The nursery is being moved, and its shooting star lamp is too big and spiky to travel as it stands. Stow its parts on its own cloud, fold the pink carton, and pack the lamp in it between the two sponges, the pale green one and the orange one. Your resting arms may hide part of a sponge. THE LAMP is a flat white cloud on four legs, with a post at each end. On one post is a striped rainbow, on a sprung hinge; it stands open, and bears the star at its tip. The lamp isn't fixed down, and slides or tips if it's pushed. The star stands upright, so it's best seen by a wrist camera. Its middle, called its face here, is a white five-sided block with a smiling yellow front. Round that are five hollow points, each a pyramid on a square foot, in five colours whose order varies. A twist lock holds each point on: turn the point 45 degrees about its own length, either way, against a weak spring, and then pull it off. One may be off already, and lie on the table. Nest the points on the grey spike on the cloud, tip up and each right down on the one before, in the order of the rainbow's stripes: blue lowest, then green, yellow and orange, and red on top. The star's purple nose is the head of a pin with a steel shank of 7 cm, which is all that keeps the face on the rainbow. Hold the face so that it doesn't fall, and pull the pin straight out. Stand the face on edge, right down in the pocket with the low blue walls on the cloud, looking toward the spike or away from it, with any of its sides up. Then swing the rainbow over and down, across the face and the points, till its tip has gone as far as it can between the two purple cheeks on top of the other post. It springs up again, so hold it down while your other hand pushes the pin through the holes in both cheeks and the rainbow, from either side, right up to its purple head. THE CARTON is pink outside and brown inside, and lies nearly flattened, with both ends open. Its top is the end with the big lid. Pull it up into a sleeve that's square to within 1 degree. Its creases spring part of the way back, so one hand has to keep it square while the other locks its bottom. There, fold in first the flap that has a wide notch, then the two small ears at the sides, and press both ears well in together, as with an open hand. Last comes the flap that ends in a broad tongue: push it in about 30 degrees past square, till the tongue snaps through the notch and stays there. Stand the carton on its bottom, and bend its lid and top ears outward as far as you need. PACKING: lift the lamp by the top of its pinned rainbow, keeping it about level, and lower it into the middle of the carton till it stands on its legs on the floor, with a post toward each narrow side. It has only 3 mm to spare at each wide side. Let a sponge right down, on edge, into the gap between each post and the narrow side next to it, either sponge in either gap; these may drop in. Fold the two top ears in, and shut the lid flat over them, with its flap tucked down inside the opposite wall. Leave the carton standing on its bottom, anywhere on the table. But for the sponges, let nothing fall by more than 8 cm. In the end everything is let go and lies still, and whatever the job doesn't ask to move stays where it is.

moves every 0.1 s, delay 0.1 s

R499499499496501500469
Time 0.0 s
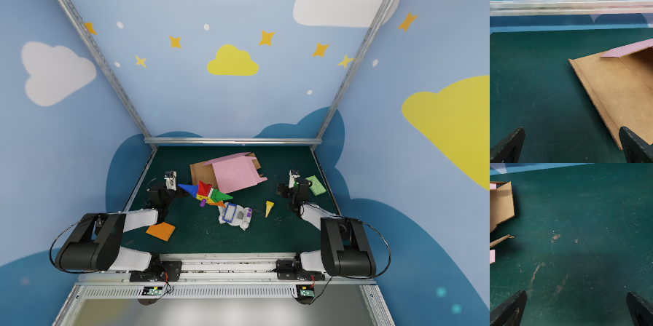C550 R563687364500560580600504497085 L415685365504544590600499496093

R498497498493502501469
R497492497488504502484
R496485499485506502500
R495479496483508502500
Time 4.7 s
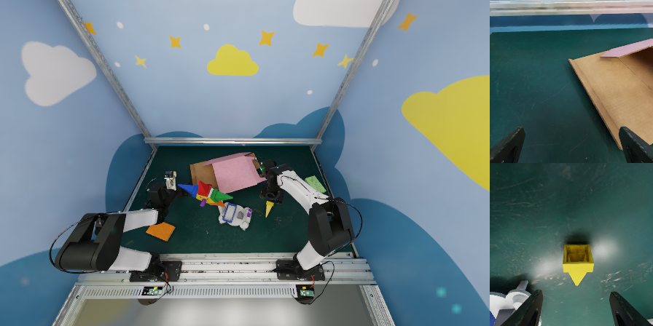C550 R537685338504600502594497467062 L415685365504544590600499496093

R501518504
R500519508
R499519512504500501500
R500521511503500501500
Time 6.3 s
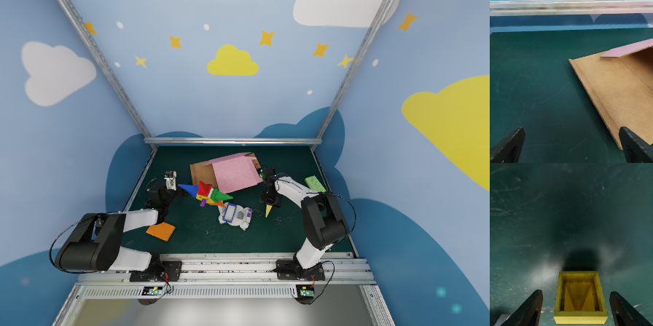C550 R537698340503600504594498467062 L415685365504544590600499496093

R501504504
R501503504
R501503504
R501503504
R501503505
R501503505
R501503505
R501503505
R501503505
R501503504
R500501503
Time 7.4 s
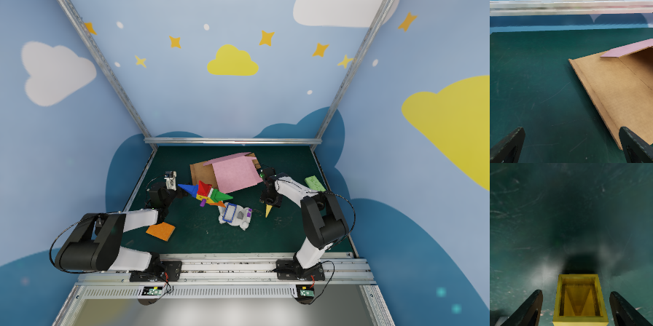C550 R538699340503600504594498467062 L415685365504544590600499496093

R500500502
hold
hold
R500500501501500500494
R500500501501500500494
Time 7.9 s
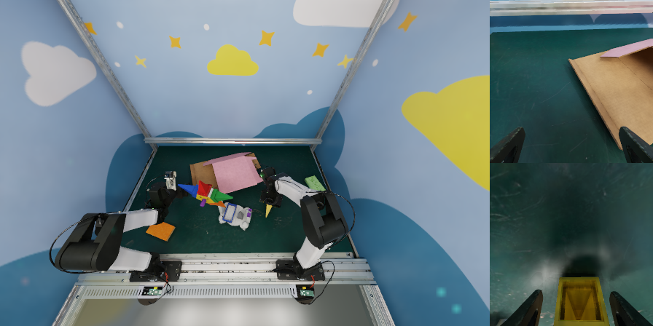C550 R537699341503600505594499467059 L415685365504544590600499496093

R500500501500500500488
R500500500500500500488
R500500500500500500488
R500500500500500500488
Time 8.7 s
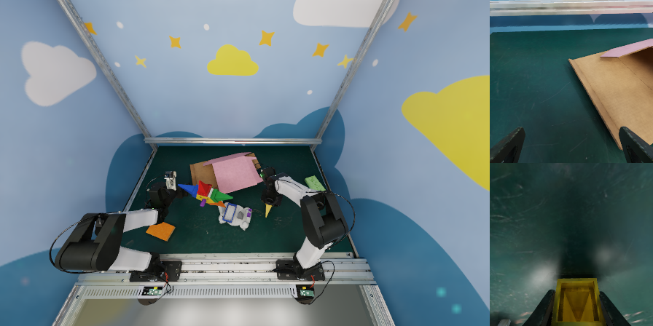C550 R537699341503600505594499467038 L415685365504544590600499496093

R500500500500500500494
R500500500500500500504
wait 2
R501490499500501500500
R502480499500502500500
R509477496500510500500
R514475495501517500500
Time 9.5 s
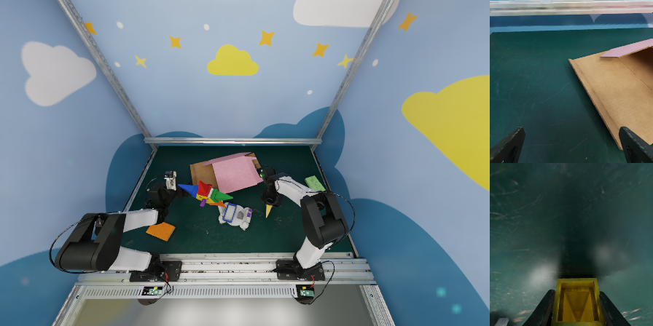C550 R538698340504600503594497466038 L415685365504544590600499496093

R515478496502520501500
R514482495502520500500
R513488494502518500500
R512491493501517500500
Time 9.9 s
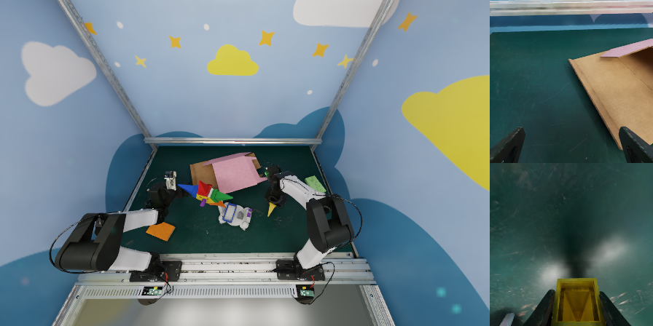C550 R543694339504600503586499448038 L415685365504544590600499496093

R517493490501521500500
R520492489501526499500
R523492488501529499500
R523492488501530499500
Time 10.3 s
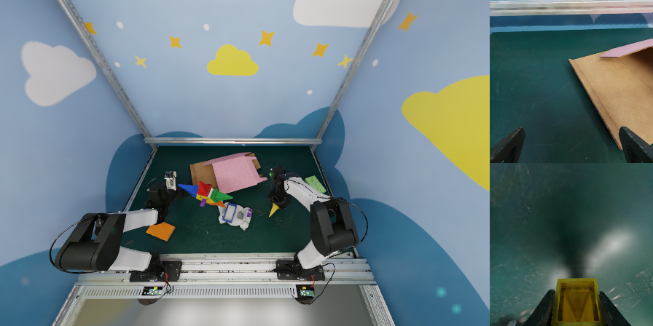C550 R548694336504600502574498433038 L415685365504544590600499496093

R524493488501530499500
R524494487500530499500
R524493487500530499500
R524493486500531498500
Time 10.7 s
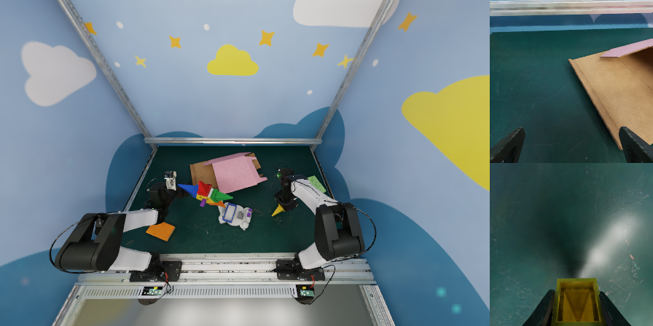C550 R555694333504600500552498414038 L415685365504544590600499496093

R524494486500531498500
R523494486500530498500
R524494486500530498500
R524494485500530498500
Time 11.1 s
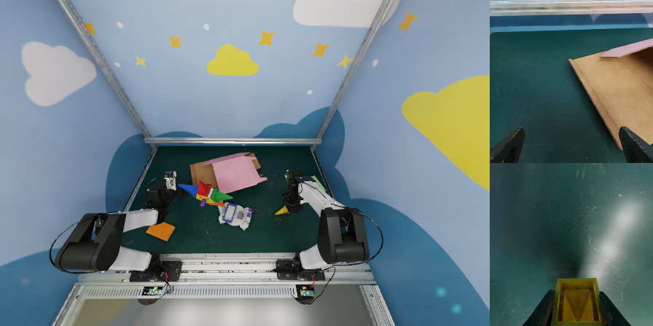C550 R562693330504600499525498403038 L415685365504544590600499496093

R521495486500527498500
R517495488500523498500
R515496489500520498500
R514496489499519498500
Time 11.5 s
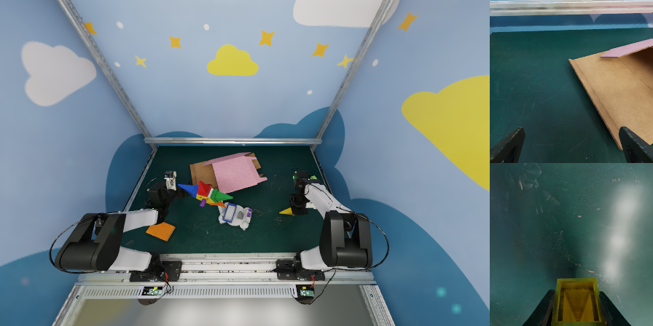C550 R568693327503600498499498400038 L415685365504544590600499496093

R513501490499516498500
R510504491500513498500
R507505492500510498500
R505504496501507498500
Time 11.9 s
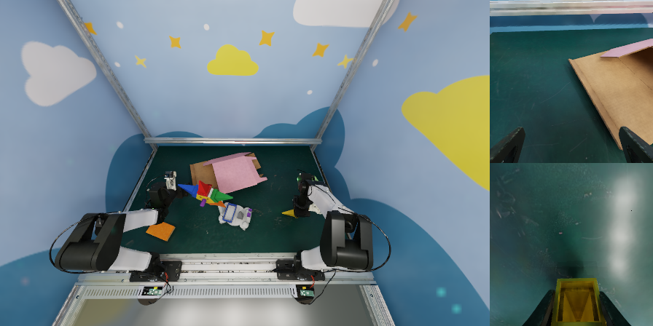C550 R570695324503600495488495401038 L415685365504544590600499496093

R504503500501505498500
R503505500501503498500
R503507499501503498500
R503508498500503498500
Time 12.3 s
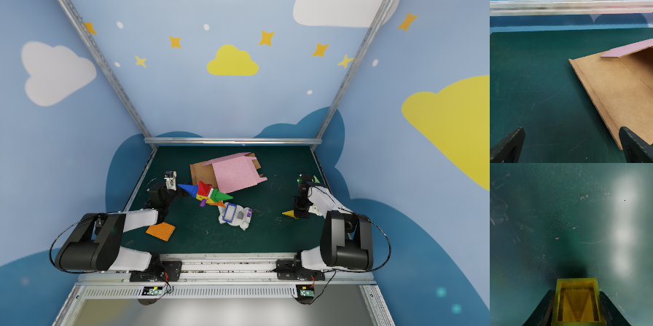C550 R570697325503600497487497401038 L415685365504544590600499496093

R503506498499502498500
R503503499499502498500
R503501498499502498500
R503500497499502498500
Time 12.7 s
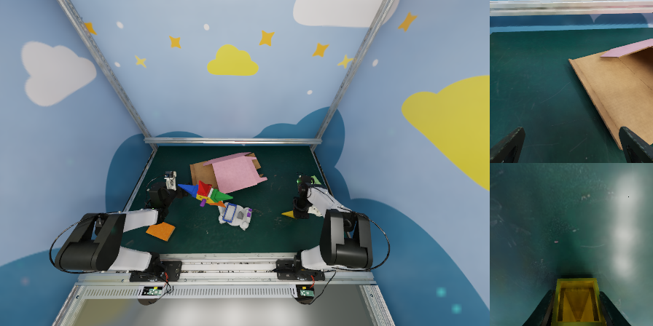C550 R570698325503600497486498401038 L415685365504544590600499496093

R503500497499502498500
R502500497499502498500
R502500497499502498500
R503500496499502498500
R503500496499502498500
R502500496499502498500
R502500496499502498500
R503500496499502498500
R503499496499502498500
R503499497499502498500
R503499497499502498500
R502499497499502498500
R503499497499502498500
R503499497499502498500
R502499497499502498500
R503499497499502498500
R502499497499502498500
R503499497499502498500
R503499497499502498500
R503499497499502498500
R503499497499502498500
R502499497499502498500
R503499497
R502499497499502498516
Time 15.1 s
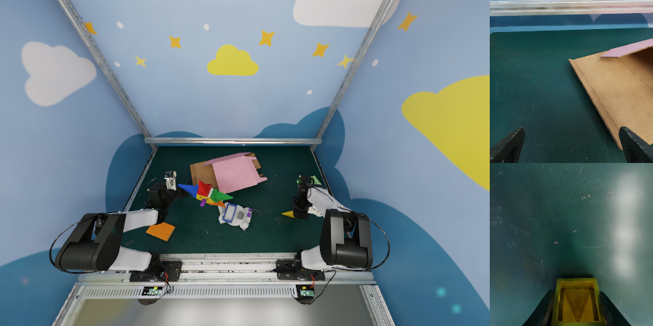C550 R570698325503600497485498401040 L415685365504544590600499496093

R502499498499501498516
R502499498499501498511
R502499498
R502499498
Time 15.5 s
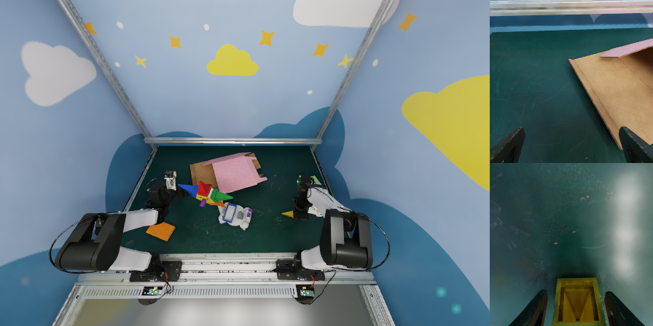C550 R571698325504600497485498401053 L415685365504544590600499496093

R502499498
R502499498
R501499498
R501490498
R500481499
R500464500501499500500
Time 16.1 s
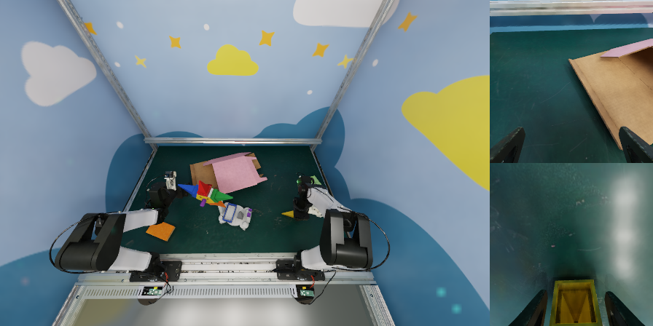C550 R571698323505600494484495401053 L415685365504544590600499496093

R499450503503498500500
R497442500505494499500
R494443494505490499500
R491454489505483499500
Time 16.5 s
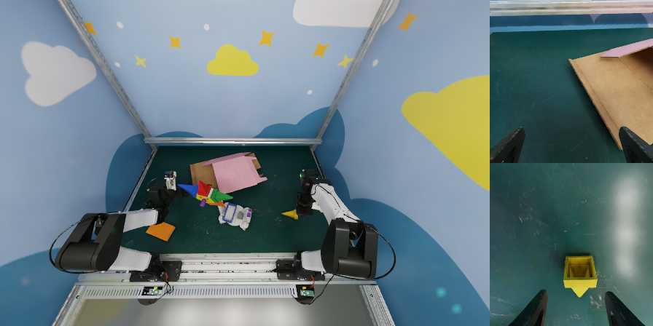C550 R571681325506600502487503401053 L415685365504544590600499496093

R489462488506478498500
R488471491508474497500
R488475495510473497500
R488479499512472497500
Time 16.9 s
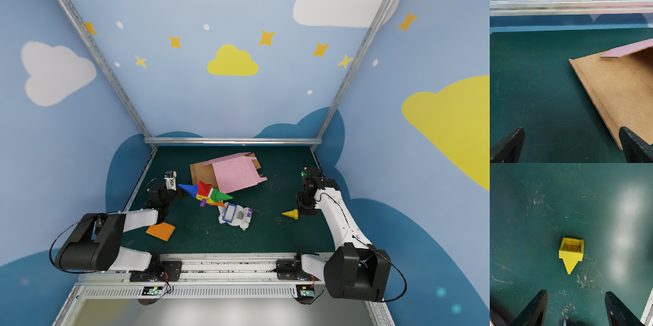C550 R568673322506599509506509401053 L415685365504544590600499496093

R488484499512472497500
R486489499511471497500
R485491501512471497500
R483492504513471498500
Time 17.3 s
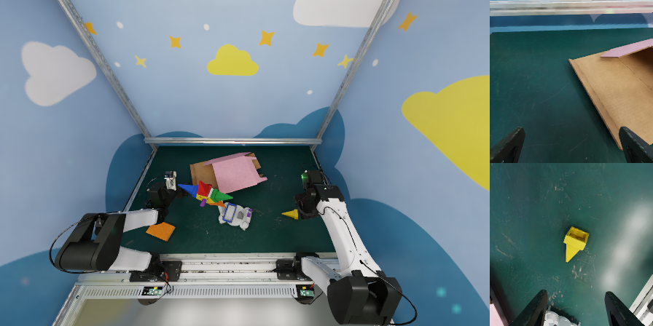C550 R565669320506598520531517406053 L415685365504544590600499496093

R482492506514471499500
R480493507515470499500
R479493509515470499500
R478493509516470500500
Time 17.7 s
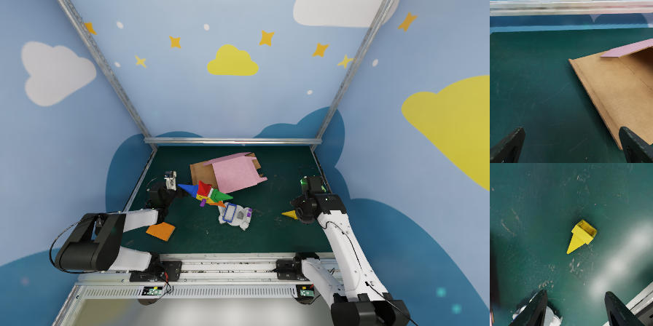C550 R561668318502595531556525421053 L415685365504544590600499496093

R477493510516470500500
R476493510517470500500
R475493511517469500500
R475493511517470500500
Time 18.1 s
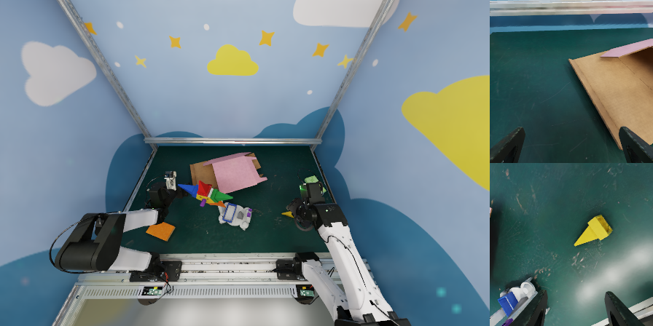C550 R556669317494591540574531441053 L415685365504544590600499496093

R475493511518470500500
R474493511518469500500
R473492511519469500500
R472491512519469500500
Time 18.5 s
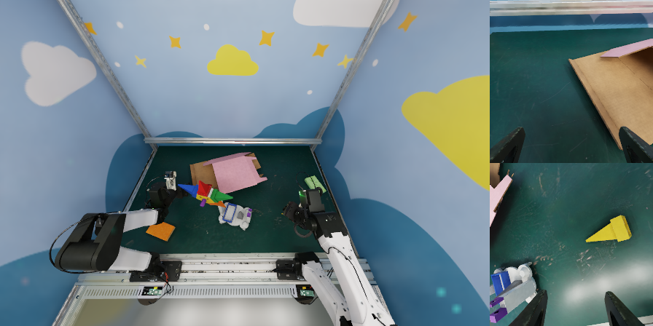C550 R552670317485587546587534464053 L415685365504544590600499496093

R471491512519469501500
R472491511519469501500
R471491511520469501500
R470491510520468501500
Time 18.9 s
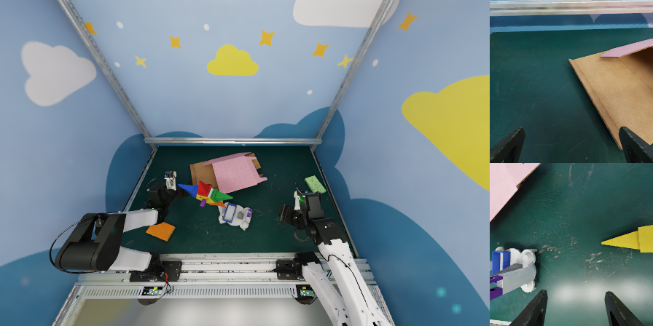C550 R547672317475583549593535487053 L415685365504544590600499496093

R470490510521468501500
R470489510521468502500
R470488509521468502500
R469488509521467502500
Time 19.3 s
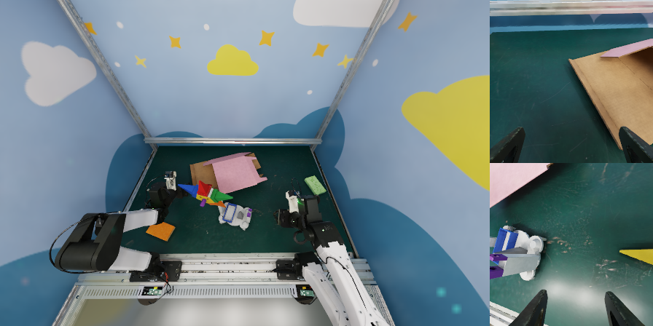C550 R542674317464579549593534515053 L415685365504544590600499496093

R469488508522467502500
R469490507522467502500
R469491506521467502500
R469490506521467502500
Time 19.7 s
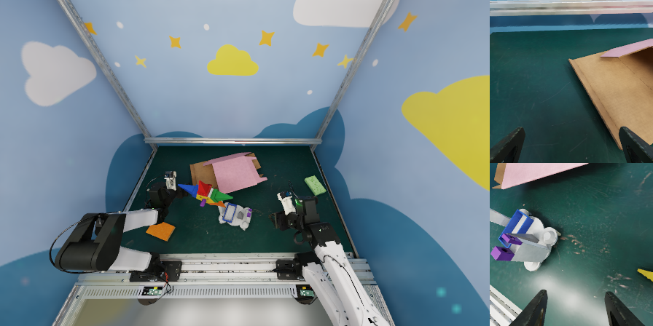C550 R535675318451574546585528545053 L415685365504544590600499496093

R469490506521467503500
R470490505521467503500
R470490504521467503500
R470490504521467503500
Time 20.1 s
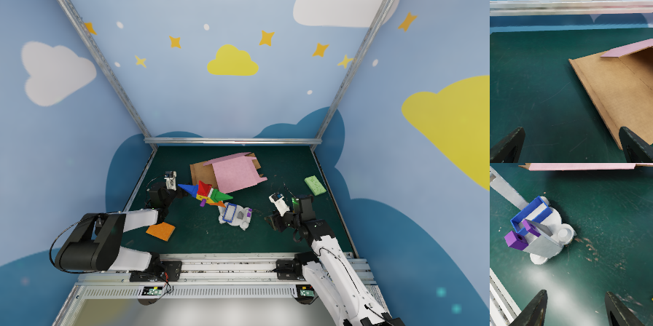C550 R529677318441571539570521569053 L415685365504544590600499496093

R470490503521468504500
R476489503518475505500
R478488502517477505500
R479489501516478505500
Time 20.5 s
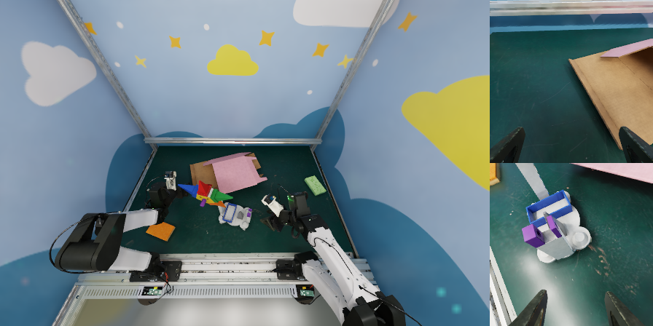C550 R525678318434569531554514583053 L415685365504544590600499496093

R478489501516478505500
R482488502514482506500
R482487502513483506500
R482487502513482506500
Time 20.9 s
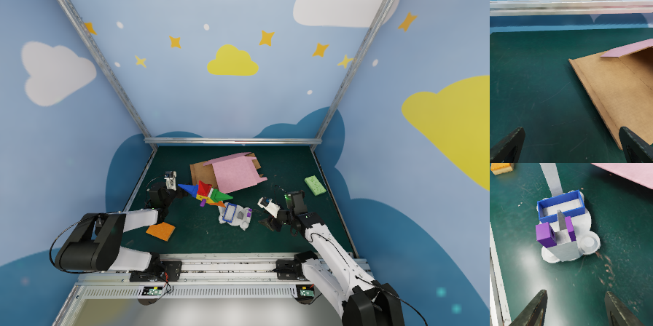C550 R522679318431567527544509589053 L415685365504544590600499496093

R481488501513481506500
R481486502513482506500
R483482504513486507500
R485481505511489507500
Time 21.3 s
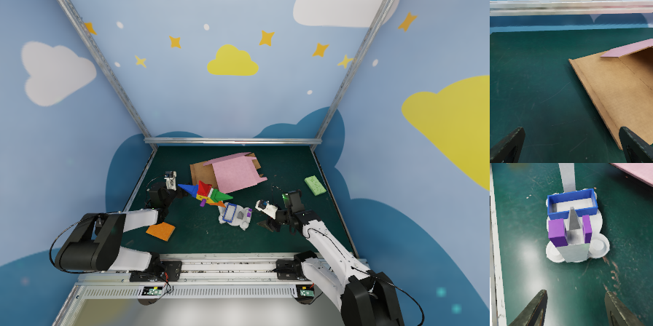C550 R520682317429567521532505594053 L415685365504544590600499496093

R487480506510492507500
R488480506509493507500
R488480506508493508500
R488480506508494508500
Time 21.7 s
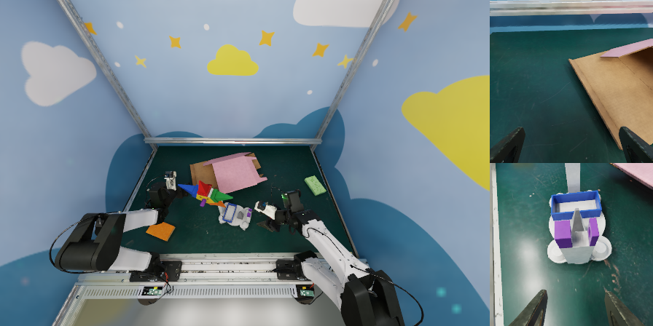C550 R520682316429567520531504595053 L415685365504544590600499496093

R488480506508494508500
R489480506508495507500
R489480506507495507500
R489481506507495507500
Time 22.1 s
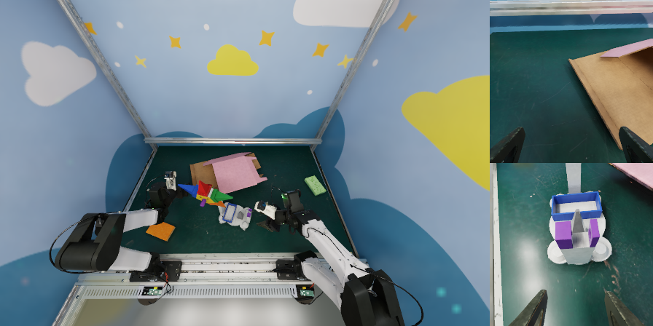C550 R520681317429567520530503595053 L415685365504544590600499496093

R489480506507495507500
R489480506507495507500
R489480506507495507500
R489481506507495507500
R489481506507495507500
R490483505507495507500
R491486503506495506500
R492486503505495505500
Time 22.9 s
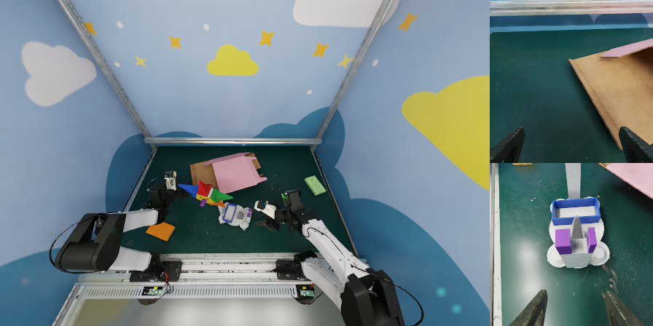C550 R519680317427565521529502596053 L415685365504544590600499496093

R492487503505496505500
R492487503505496505500
R493488502504496505500
R493488502504496505500
R493488502504496505500
R493488503504496505500
R493488503504497505500
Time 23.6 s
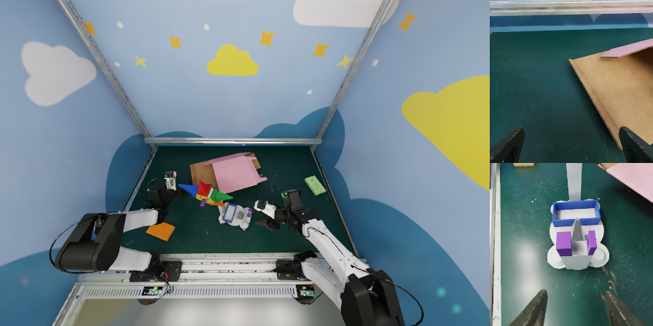C550 R518679317426564521528501596053 L415685365504544590600499496093

R494490503504497504500
R495492502503498503500
R495492502503498503500
R495492502503498503500
R489498504503497505500
R482504506503497506500
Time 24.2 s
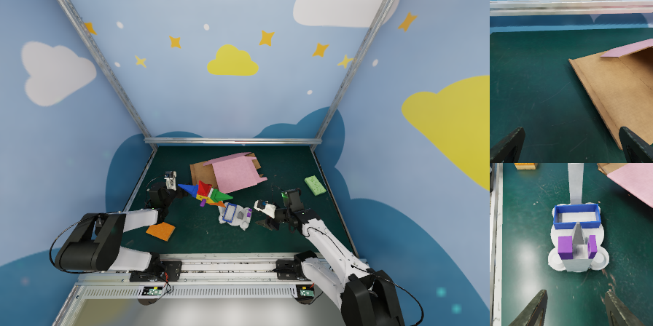C550 R517679318425563521526500596053 L415685365504544590600499496093

R477509506502497506500
R479511505501499505500
R482509505501501504500
R489504507502502503500
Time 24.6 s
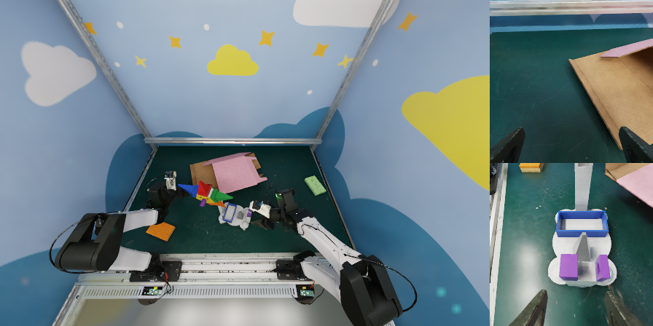C550 R511682319422560518523501597053 L415685365504544590600499496093

R491504507502502502500
R493506506502503501500
R493508504
R493508503
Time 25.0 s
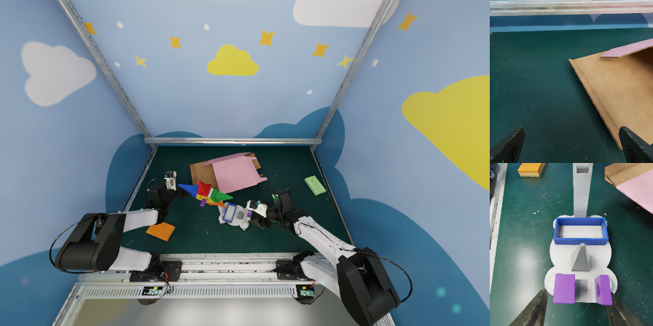C550 R508683319422559519523500597053 L415685365504544590600499496093

R493508504
R493508504
R496506504
R498504503
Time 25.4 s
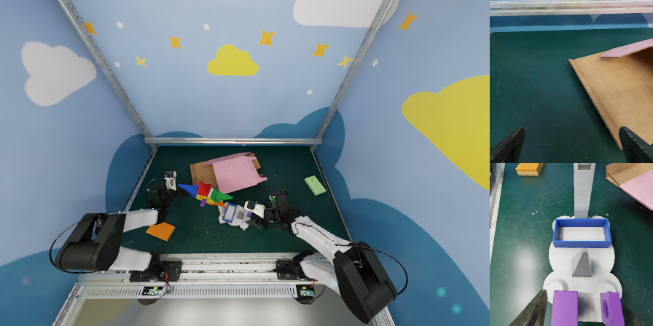C550 R506684320422560519524500597053 L415685365504544590600499496093

R500503503
R500503501
R500503501
R500504500
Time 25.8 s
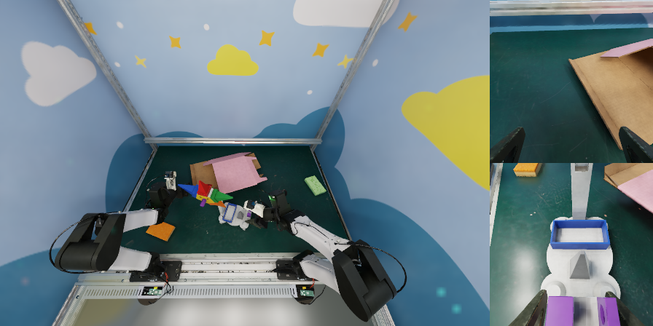C550 R506684321422559520524500597053 L415685365504544590600499496093

R500504500
R500504500
R501504500
R501504500
R500503500
R500502500
R500502500
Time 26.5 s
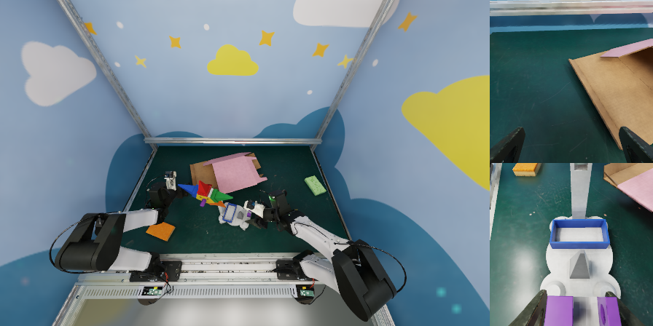C550 R506685321422559520525500597053 L415685365504544590600499496093

R500502500
R500502500
R500502500
R500502500
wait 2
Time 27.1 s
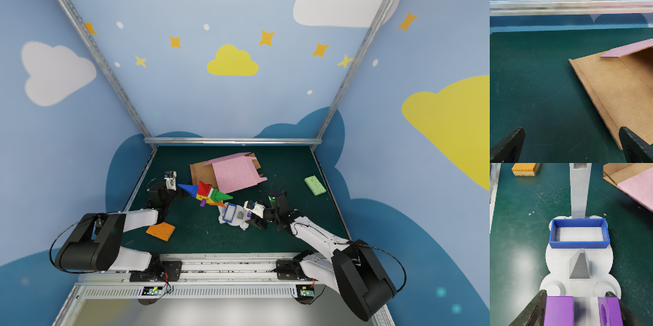C550 R506685321422559521525500597053 L415685365504544590600499496093

hold
R501501500500500500460
R501501499499499500460
R500500500499499500466
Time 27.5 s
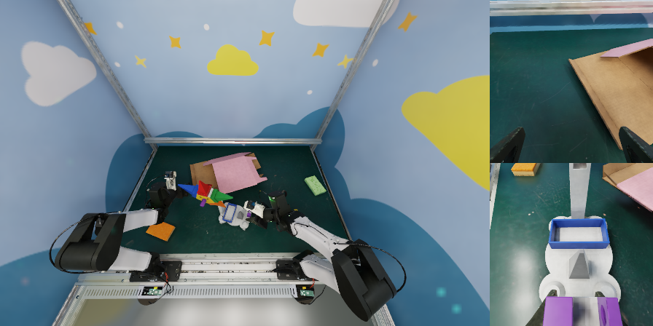C550 R506685321422559521525499597033 L415685365504544590600499496093

R500500499499499500468
R500500499499499500468
R500500499499499500468
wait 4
R502500502
R503500504499497500490
R504500506499495500490
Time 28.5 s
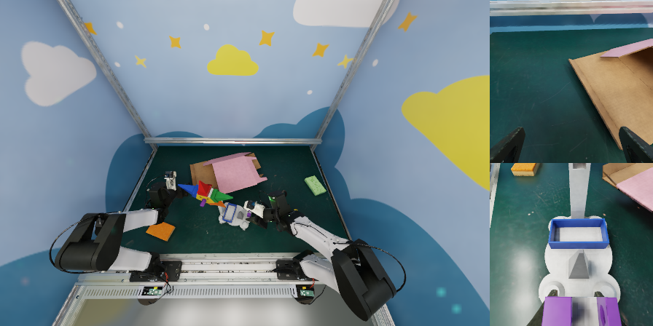C550 R506685321421559519524499597033 L415685365504544590600499496093

R505500508499495500490
R509500513499493500490
R513500518499491499490
R516500522499490499490
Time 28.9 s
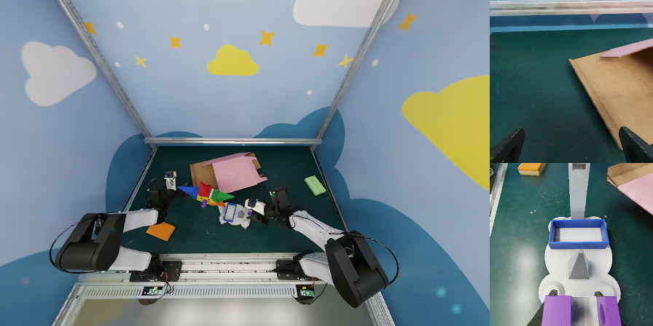C550 R508685326419557511514500599033 L415685365504544590600499496093

R518500523500490498490
R520500522500490498490
R521500522500490497490
R520500520500491497490
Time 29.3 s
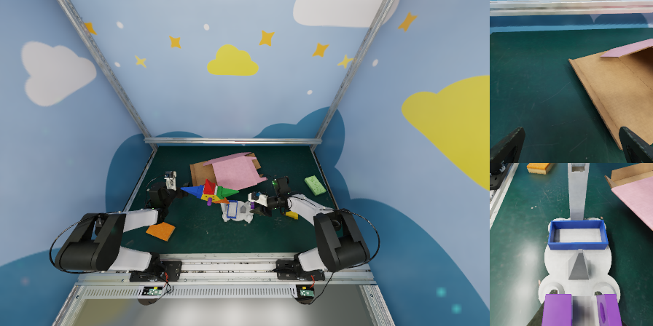C550 R511685332418557502503500600033 L415685365504544590600499496093

R519500516499492497490
R517500512499494497490
R514500506499496497490
R513500505499497497490
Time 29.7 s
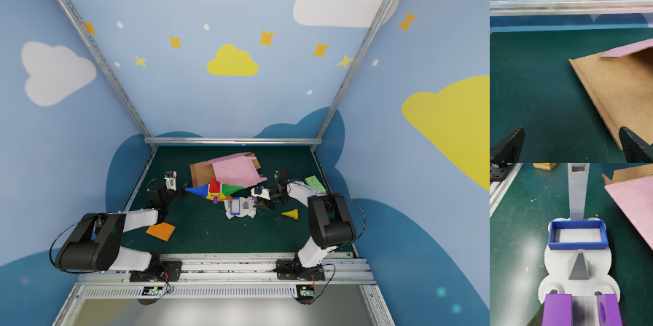C550 R514685338418557496494499600033 L415685365504544590600499496093

R513500505498498497490
R513500507498497497490
R514500507498497497490
R514500508499497497490
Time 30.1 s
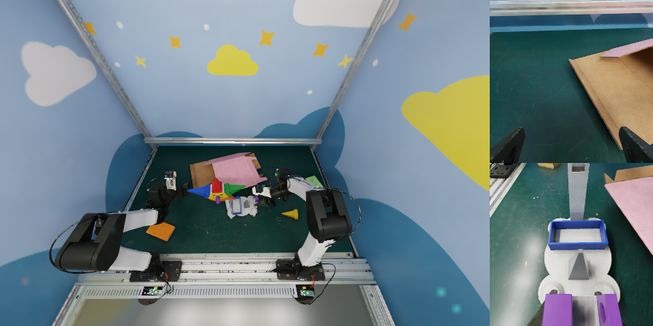C550 R515685340418557492489499599033 L415685365504544590600499496093

R514500507499498497490
R512500504499499497490
R510500503499501497490
R509500502498501497490
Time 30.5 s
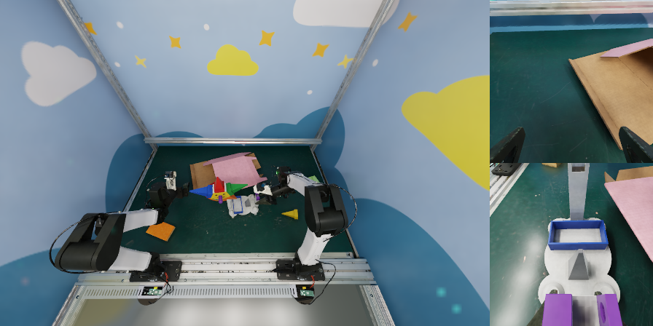C550 R516685341418557490487499599033 L415685365504544590600499496093

R509500502499501497490
R509500502499501497490
R509500502499502497490
R509500502499502497490
